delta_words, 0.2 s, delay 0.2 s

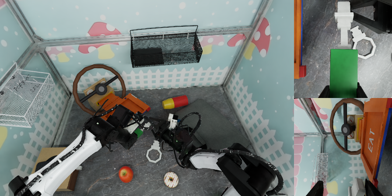R -2 668 399, -73 0 69, -1 100 -2, 51. L -90 659 314, 29 91 30, 74 -1 -67, 31. Camera 861, -3 77 64, 100 3 0

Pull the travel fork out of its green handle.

R left 12 down 1 near 12 tipaway 0 open 3 L left 3 up 1 away 1 tipaway 0 close 31
